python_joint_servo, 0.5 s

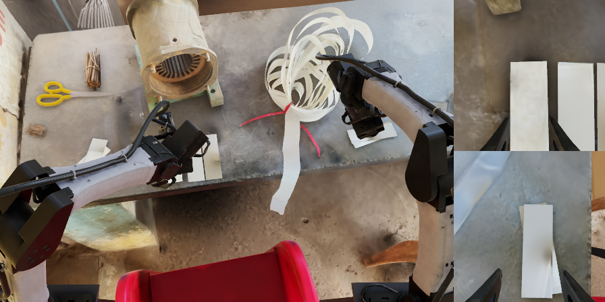R joints 15 134 108 -68 32 95, 445 -372 49, 8 -51 -86, -98 -19 2, 59. L joints -44 118 77 -33 -22 -49, 356 143 27, 45 9 -89, 15 -99 -3, 40. Camera -1 8 866, 41 -1 -91, -1 -100 0
right.servo_j([0.257, 2.334, 1.879, -1.182, 0.553, 1.653])
right.gripper.move(0.059)
left.servo_j([-0.769, 2.064, 1.352, -0.581, -0.381, -0.853])
left.gripper.move(0.040)

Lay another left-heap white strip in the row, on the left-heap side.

right.servo_j([0.260, 2.370, 1.898, -1.201, 0.548, 1.676])
right.gripper.move(0.060)
left.servo_j([-0.772, 2.061, 1.358, -0.578, -0.382, -0.851])
left.gripper.move(0.035)
